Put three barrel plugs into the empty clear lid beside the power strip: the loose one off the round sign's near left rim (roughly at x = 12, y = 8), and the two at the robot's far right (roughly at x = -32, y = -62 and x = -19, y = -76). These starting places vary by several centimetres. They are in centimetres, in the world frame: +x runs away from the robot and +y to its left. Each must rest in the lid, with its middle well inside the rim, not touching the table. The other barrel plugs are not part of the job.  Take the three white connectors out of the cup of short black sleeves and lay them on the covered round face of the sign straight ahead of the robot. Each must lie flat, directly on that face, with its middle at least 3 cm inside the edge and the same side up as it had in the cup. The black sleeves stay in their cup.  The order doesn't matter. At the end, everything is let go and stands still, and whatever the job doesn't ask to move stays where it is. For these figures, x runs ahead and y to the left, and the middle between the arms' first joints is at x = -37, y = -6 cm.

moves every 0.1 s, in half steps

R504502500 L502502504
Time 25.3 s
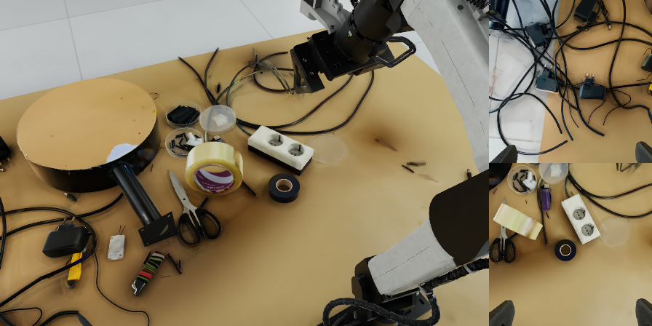C549 R533597369479589539586498551094 L379595290474587541588504547094

R509506501500502500500 L505506507
R535522504496508500460 L518522529502496501460
R558536508494512499460 L531536550504492500460
R592554512491518499460 L550554582508484502460
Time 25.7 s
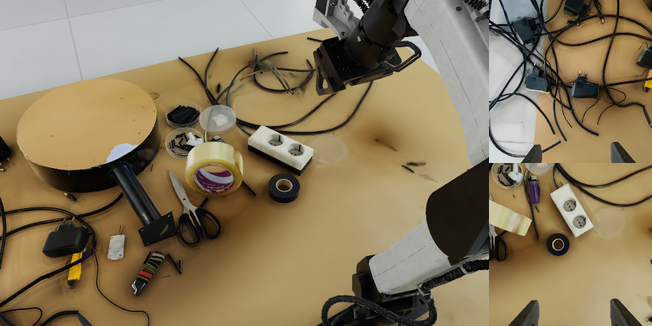C549 R540602370484592536590499544051 L384601295477589539589503545050

R612564514492520502471 L554556603514472508471
R628572514492522502480 L557562621519464511481
R632574516495522501494 L552564629524458511495
R633576521495520501500 L546572640525452510500
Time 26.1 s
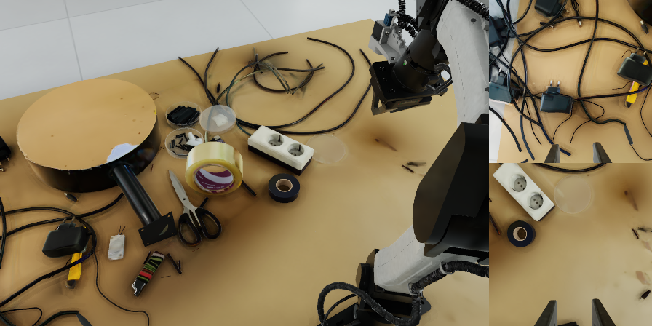C549 R562615371491595530597502524027 L399614312473588538587504550027

R634584529490518501500 L548578645523452509500
R638592533488520500500 L551578647526452508500
R641594533488520500500 L555576645526454508500
R643592529489522498500 L555574645527454509500
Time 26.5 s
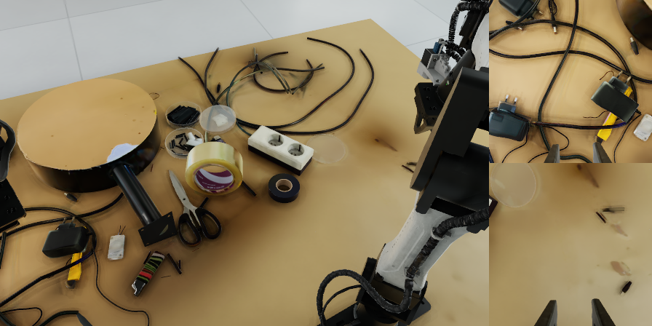C549 R585629375494597522600504506027 L411633333466587535578506562027

R647592529489524498500 L558568651530456508500
R649600530489524496500 L549566655532460509500
R656602534489526491500 L540574650530462508500
R645598537491524488500 L514578628526468508500
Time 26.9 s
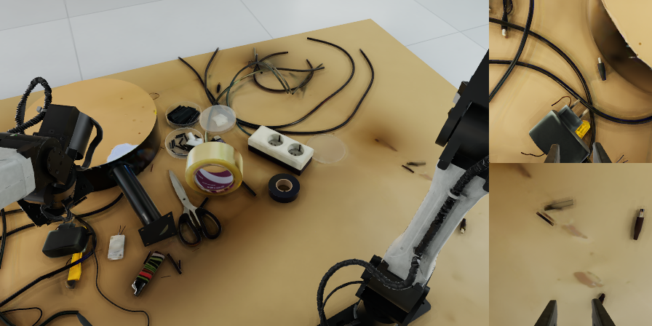C549 R607648378495599512599506490027 L421649356459584536568502573027

R632598535493522489500 L495580608521472508500
R595576527496516491500 L477562577515480506500
R567556520498512492500 L469544561515486506500
R538524515500508493500 L470522540512490507500
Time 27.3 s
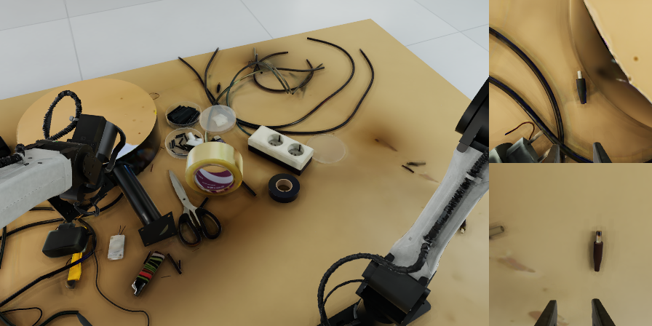C549 R619662382498600509598503483027 L421662366456583536563500577027

R525506512501506494500 L468508532510490506500
R518498508500504496500 L473500523509492508500
R513498505 L478496518508494507500
R510498503 L483496513505494507500
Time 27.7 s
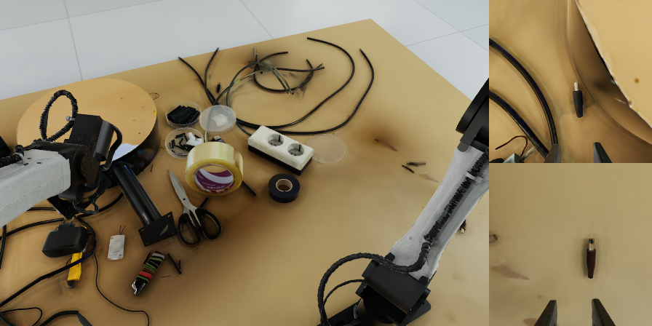C549 R621662383500600510598502482027 L419663368456582538562497578027

R509500501 L483498509503494506500
R505502499 L482500508502494508500
R502502497 L482500508502494508500
L484500507503494506500
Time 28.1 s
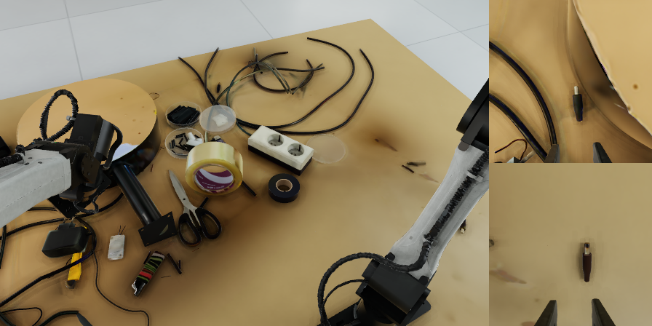C549 R622662384501600510598501481027 L418663369454581538561498579027

L488500505502496504500
L494498503
L496498502
hold
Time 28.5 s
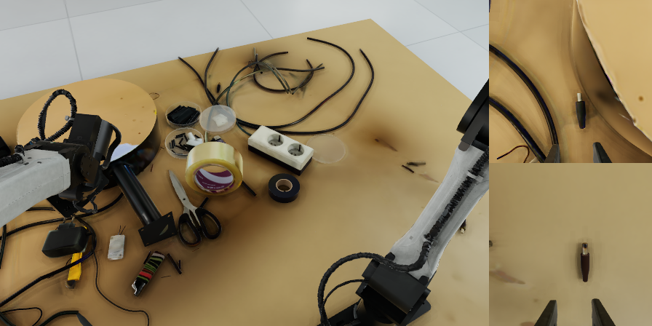C549 R622662384501600510598501481027 L417663369452579538560498580027

hold
hold
hold
R506504501 L497504505499508495500
R515508506500498500500 L492506509497518489500
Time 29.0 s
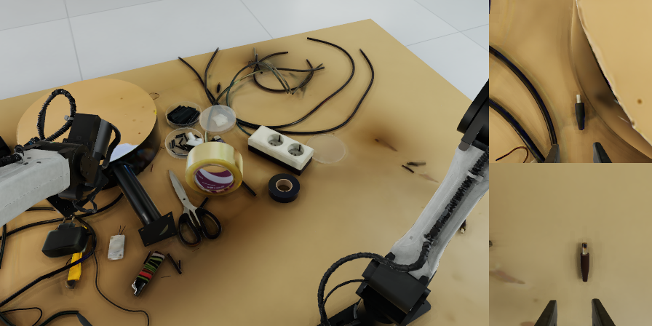C549 R623662384501600510598501481027 L416662370453579538560497580027

R522522510 L486520520496530479500
R522536510500496500500 L486534524494542474500
R515546511 L494544518495538476500
R513552514503494499500 L507554511494532483500
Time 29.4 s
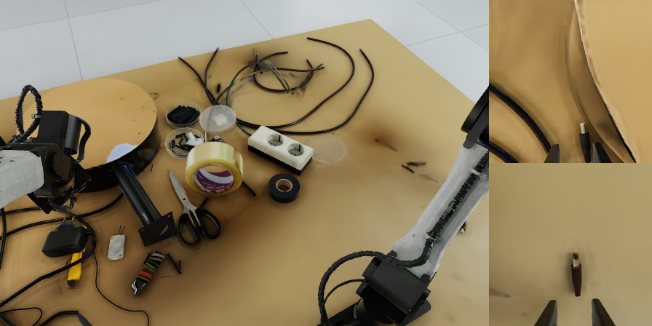C549 R625668384498600507598503479027 L409664373462582542566492574027

R512540516505492496500 L523550504494526487500
R508534514505492496500 L530544501493522492500
R506522510505494496500 L530532496495518493500
R501516505504494498500 L528524495495514493500
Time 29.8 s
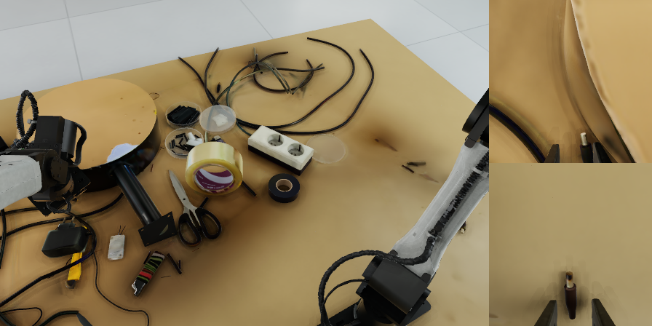C549 R626671386499600508598502480027 L409668374466583544569491571027

R498514503502494497500 L526522494495514493500
R496514502501494498500 L525520493494512494500
R496514500501494498500 L525520493494512494500
R496514500 L525520493494512494500
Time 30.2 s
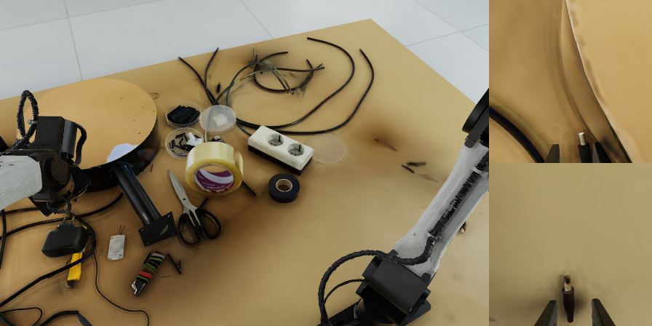C549 R626672386500600509598502480027 L409668375467584544570491571027

R494514499 L521518491494510494500
R496508500 L517514494496508495500
R499504502 L512508495499506497500
L508504498
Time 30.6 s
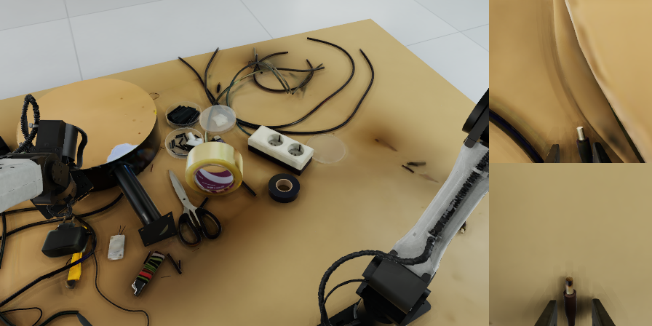C549 R626673386500600509598501482027 L411670374471585544573490568027

L507500500
L504498498
L504498498
L502500497
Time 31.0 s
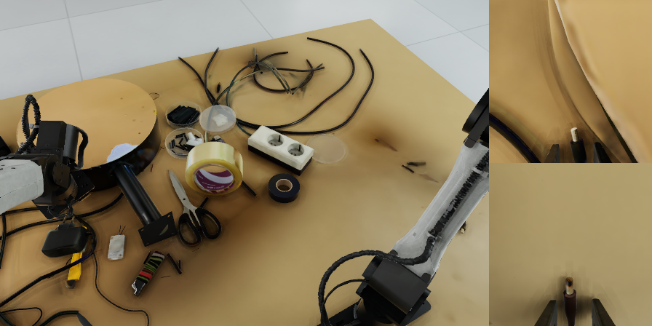C549 R626673386500600509598501482027 L411671374471585544573490568027

L502498497
L502500497
R500502500500500500481 L502500497497500501481
R500502500500500500481 L502500497497500501481
R497502498499500502491 L500500496497498501491
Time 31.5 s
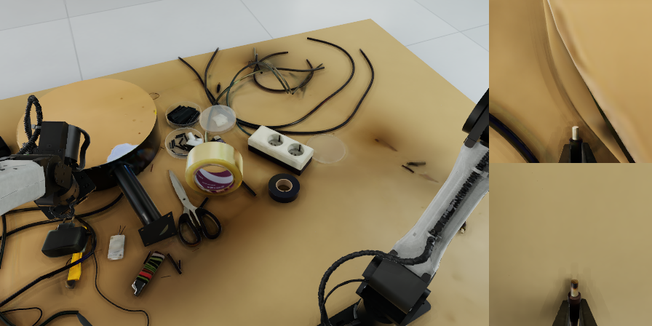C549 R627673386501600509598500482008 L412671374471585544574490567009

R495502497 L495500497
R495502497 L492500498
R495502497 L492500498
R495502497 L492500498
R497502498 L492500498
L494498499
L493498500
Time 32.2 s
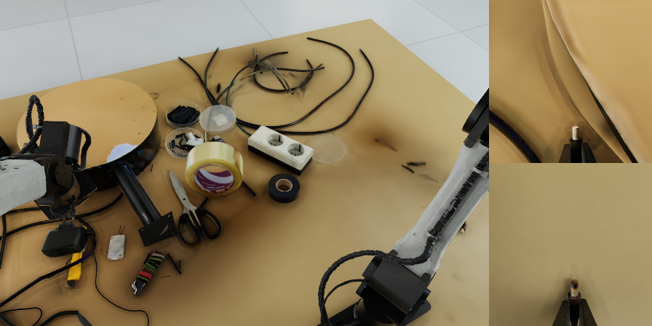C549 R627673386501600509598500482008 L413671373471585543574491567009

L495498501
L496500502
L497498505
L497498505
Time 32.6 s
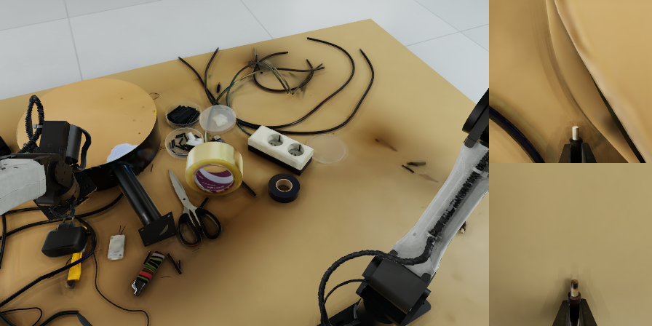C549 R627673386501600509598500482008 L413671373471586543573491567009

L497500505
L497498505
L497498505
L498498503
L498500503
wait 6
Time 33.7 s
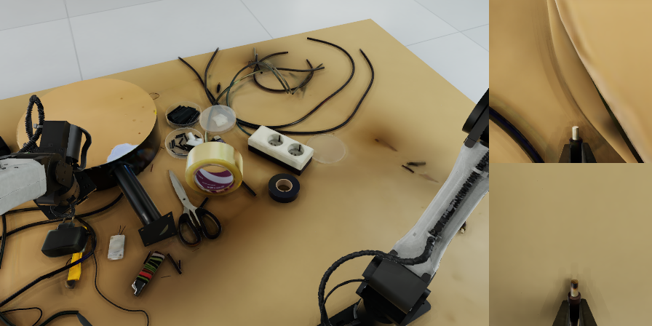C549 R627673386501600509598500482008 L412671373470585543573491568009

R498492499 L500492500
R498484499 L500482496
R490456501 L503442479
R482428503 L505402464501502498500
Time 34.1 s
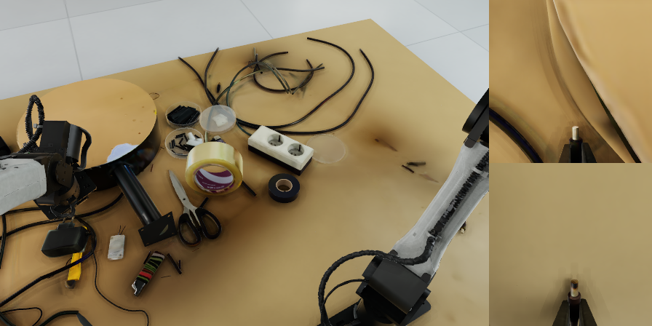C549 R626673385500600508598501483008 L412670373470586542573492568009

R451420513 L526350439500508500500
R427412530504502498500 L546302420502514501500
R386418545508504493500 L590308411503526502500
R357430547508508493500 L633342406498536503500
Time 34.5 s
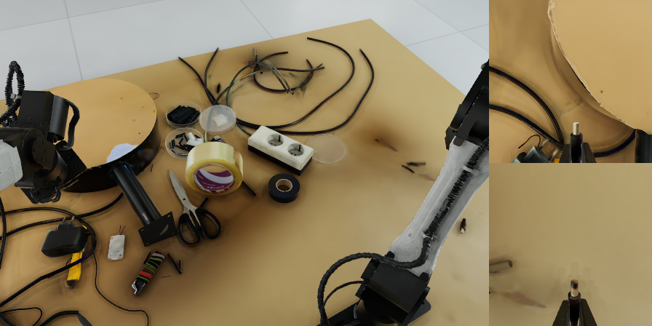C549 R612667389497600506599504486008 L419644366473583549577488563007

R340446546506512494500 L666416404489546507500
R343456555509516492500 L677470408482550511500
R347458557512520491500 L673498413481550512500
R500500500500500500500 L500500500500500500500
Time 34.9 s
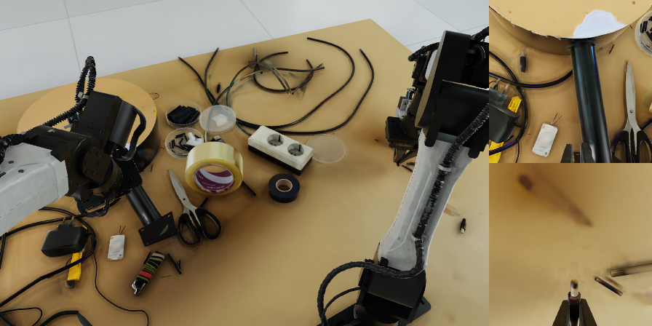C549 R583667394496600501599505490008 L449640357483584552590492543006

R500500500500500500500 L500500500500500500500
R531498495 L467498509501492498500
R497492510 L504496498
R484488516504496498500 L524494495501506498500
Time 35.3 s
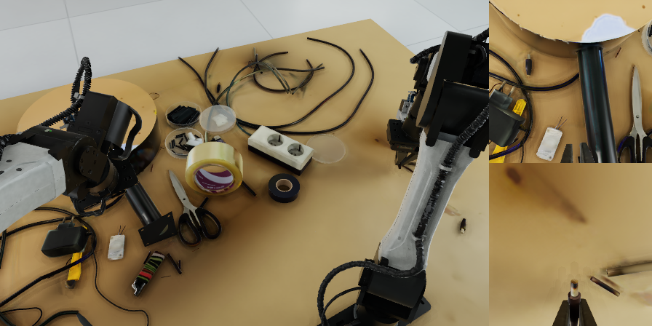C549 R586668393496600500599504489008 L445640358481584551588492546006

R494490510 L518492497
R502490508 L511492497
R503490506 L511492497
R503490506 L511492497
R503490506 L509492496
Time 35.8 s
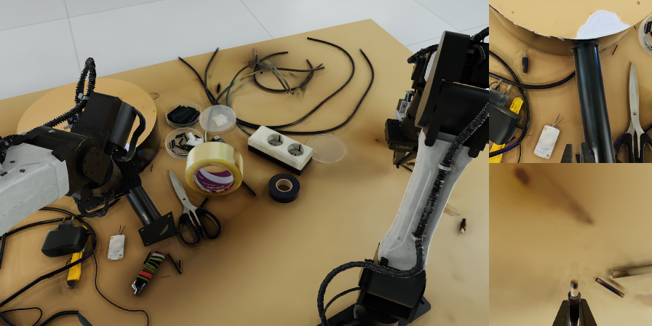C549 R585668393496600500599504489008 L446640358481584551589492545006

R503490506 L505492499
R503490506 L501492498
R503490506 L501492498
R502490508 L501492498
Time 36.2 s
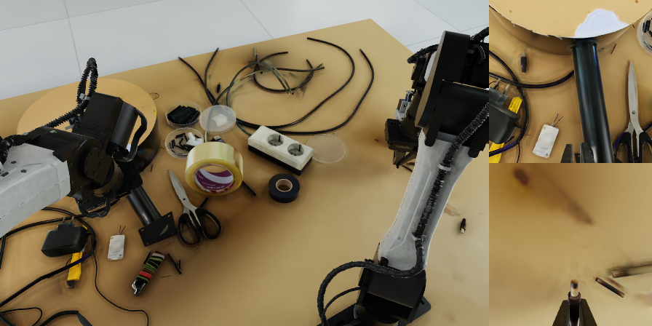C549 R585668393496600500599504488008 L447640357481584551589492545006

R497484510 L488500500500500500520
R491476511 L476510505499500502520
R465458521505502499500 L427546518493498508511
R439440530508504498500 L384580530489498512500
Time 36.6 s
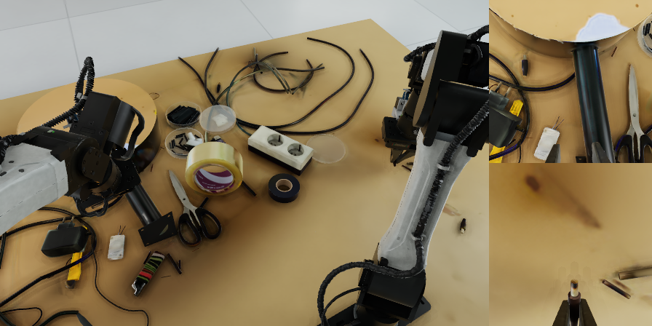C549 R582667395496600501599504488008 L443641359480583552589493545025

R397442542509508496500 L358614538484498516500
R369448547510514494500 L363640541479500516500
R353468551510518494500 L419620532484506512500
R351484550508522493500 L462588526490510506500
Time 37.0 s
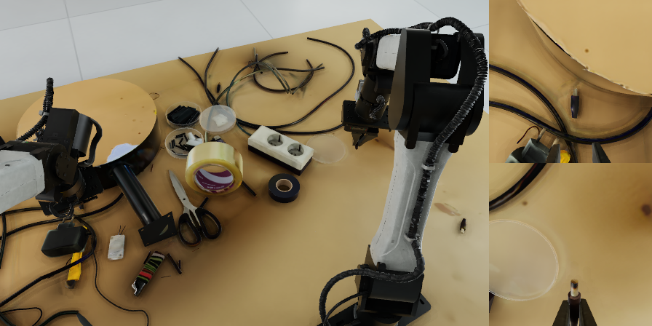C549 R559662403498600506599503489008 L422658364472586543586503551025

R381496547508524493500 L493546519497510501500
R407512546508526493500 L498526515500508500500
R451530529501522494500 L497522510500506500500
R482536520499520495500 L497524505498506499500
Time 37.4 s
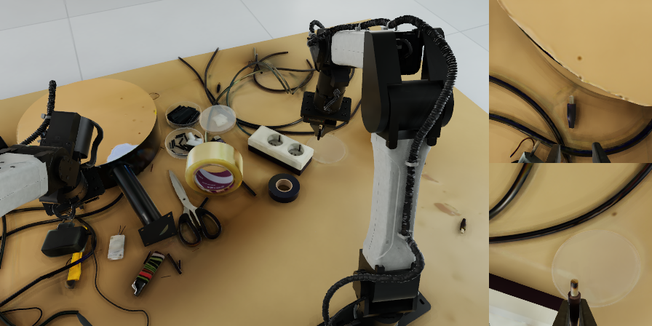C549 R541662408500600510598502482008 L422659366472585545587503549025

R501524514499514495500 L496526502496506500500
R507514516502508497500 L496526500494504499500
R508510514502506497500 L497528498494504499500
R508510514 L499524497496504500500
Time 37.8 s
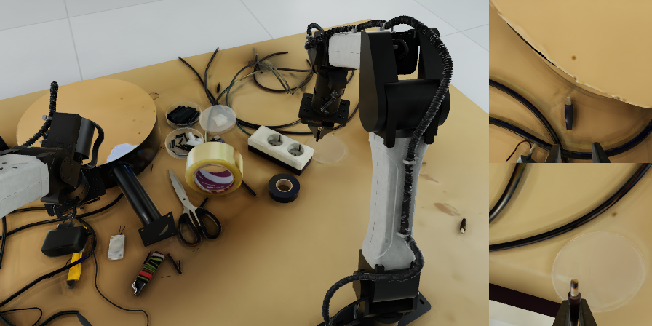C549 R541663409501600510598502478008 L423661367473585545588503547025

R507510511 L497516498
R508510509 L495508497
R507510508 L495508497
R504508505 L494508494
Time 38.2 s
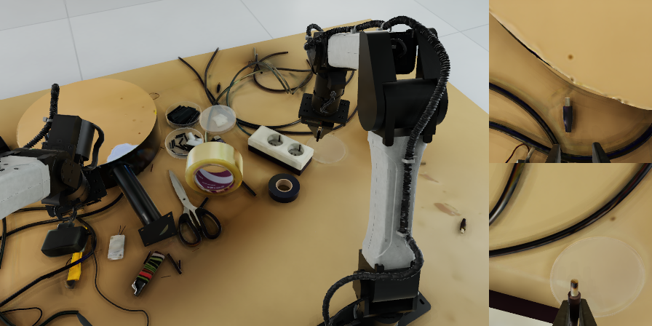C549 R542664410502600510597500477008 L423662367474585545589503546025

R502504504 L496506495
L498504496
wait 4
R499502495498498499500 L498502499
R501506491497498501500 L497504498497500501500
R501518491 L491516504
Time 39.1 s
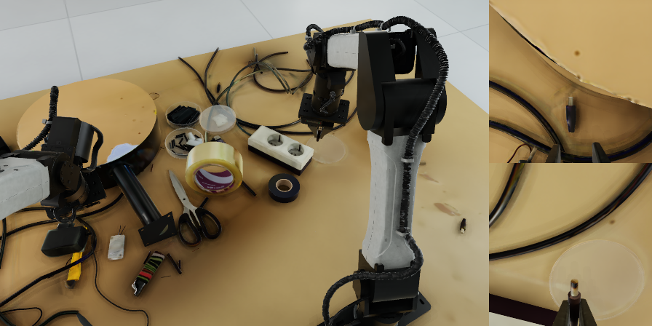C549 R542664410502599510597500477008 L422663366474586544589503546025

R500530488 L487528511
R498542487 L485540522
R501552482493498500500 L486540529
R502548480491498499500 L493524533
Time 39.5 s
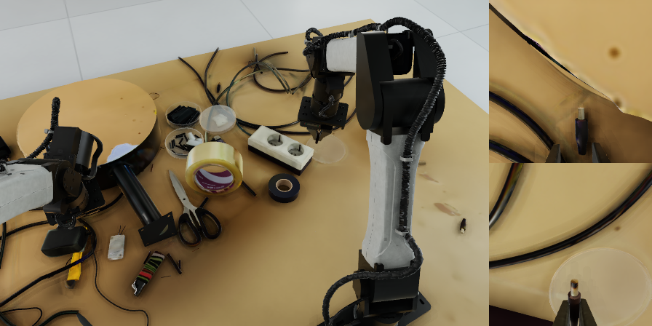C549 R542668411502599511597500477008 L419671368473587542588505547025

R501536482493498500500 L497510529
R499524481495498501500 L501502519
R499518481 L504500514
R500518479493498500500 L503500511
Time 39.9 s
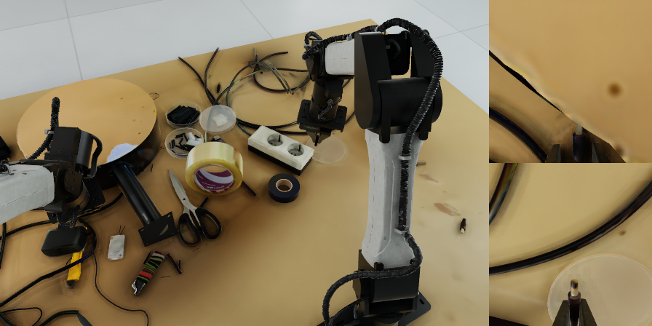C549 R542670412502599511597500477008 L419671370473586543588504547025

R501516478493498500500 L502500508
R501516478493498500500 L502500508
R500514479493498500500 L502500508
R500508488 L501500505
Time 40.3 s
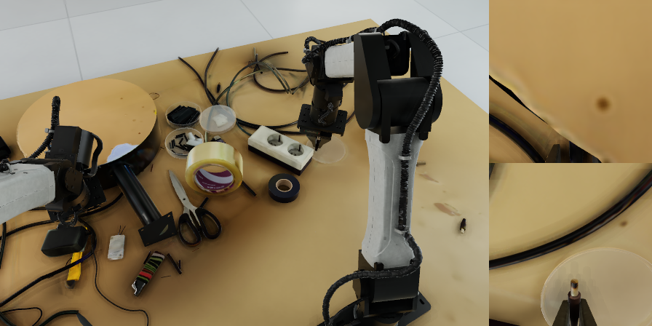C549 R542671409503600509597499477008 L419671371473586544589504546025

R499502495
R498502496
R498502496
hold
R498500496
hold
R499500497500498500508 L501500498500500500482
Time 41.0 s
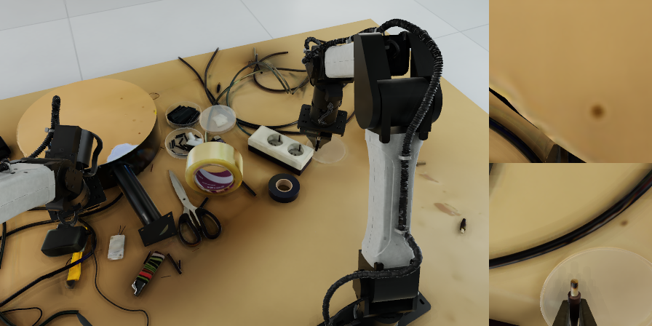C549 R542672409503600508597499478009 L419671371474586544589504546021

R501500498500500500508 L501500498498500499482
R500500500500500500506 L499500497497500501491
hold
R499498502
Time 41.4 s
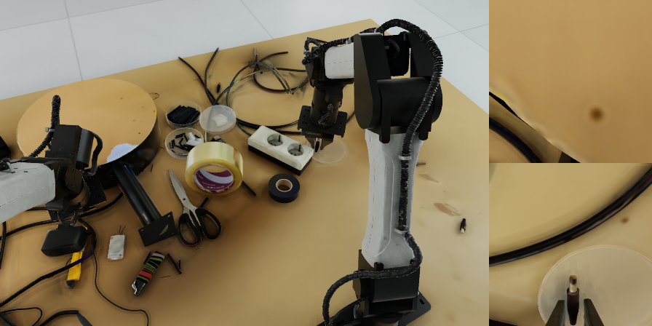C549 R542672409503600508598499478015 L419671371474586544589504546009

R501496503
R501492503
R499490502
R506464494
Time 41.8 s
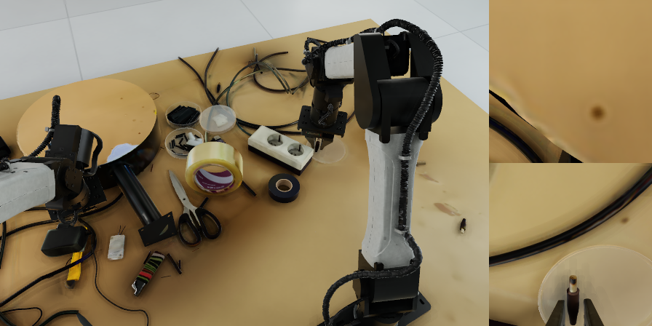C549 R542672409503600508598499478015 L419671371474586543589504546009

R512438486
R540424463502504501511
R566410446504506500511
R604422417506508501507
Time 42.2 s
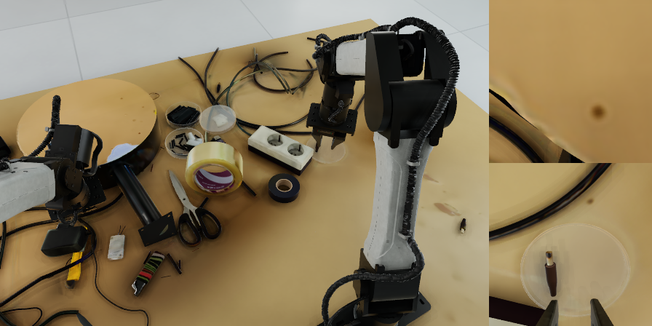C549 R548666403502600507597499476026 L419671371474586543589504546009

R623446395504508500500
R632470382502508501500
R632478387504506500500
R631478398509502501500
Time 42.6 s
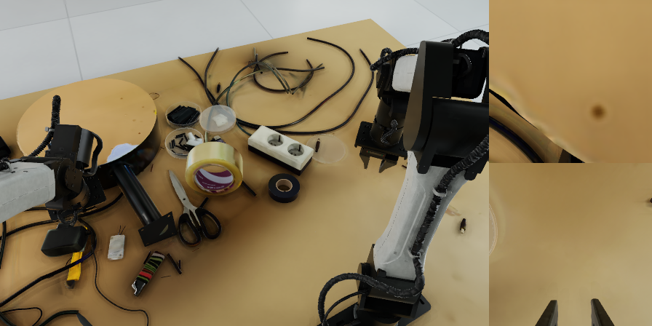C549 R570663382502600503594499466026 L419671371474586543589504546009

R630476402513500498500
R630480407513498498500
R631488405512496495500
R620494412511494497500
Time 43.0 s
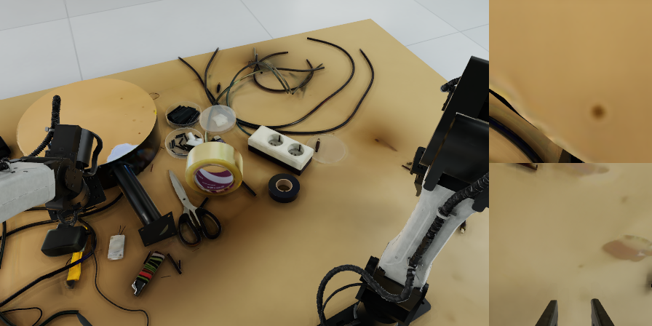C549 R593663364501600503591500458026 L419671371474586543589504546009

R612498417510492494500
R583494444510490494500
R562492464510488494500
R533492487509488496500
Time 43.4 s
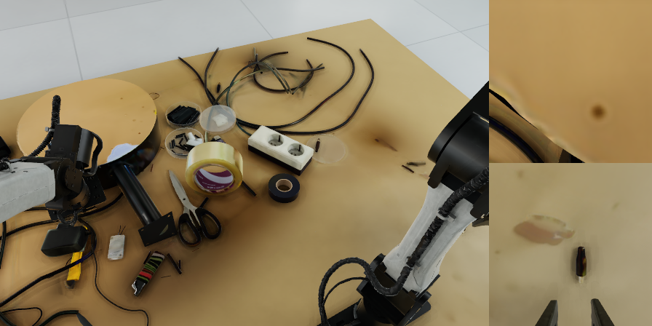C549 R606664352502600505590500457026 L419671371474586543589504546009

R516492500508490498500
R509492508506494497500
R507492508505496499500
R507492508505498499500
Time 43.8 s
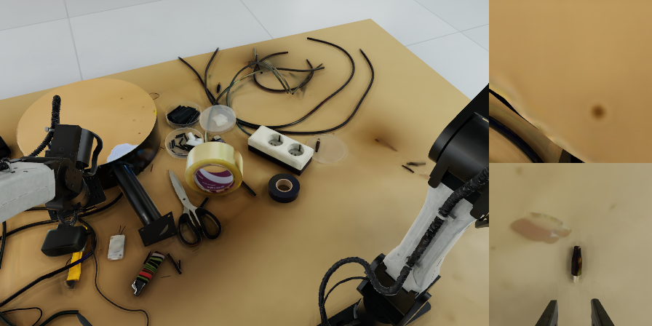C549 R607664352502600506592501461026 L419671371474586543589504546009

R507492508505498499500
R507492508505500499500
R507492508
R507492508
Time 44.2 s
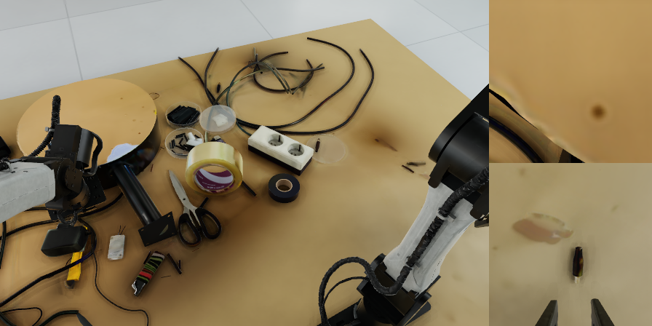C549 R607664352501600507592501461026 L419671371474586543589504546009

R508492507
R506492506
R507494504
R505494503
